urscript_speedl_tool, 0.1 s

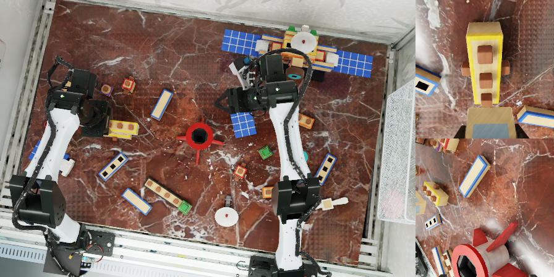R 50 1206 315, -71 70 8, 70 67 26, 58. L -289 1260 260, 24 97 -2, 11 0 99, 31. Camera 1361, 0 98 17, 100 0 0

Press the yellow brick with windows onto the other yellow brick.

speedl(in_tool([0.000, 0.000, 0.000, 0.00, 0.00, 0.00]), a=5) # right
rq_move(97) # right
speedl(in_tool([0.063, -0.006, 0.021, 0.00, 0.00, 0.00]), a=5) # left
rq_move(255) # left
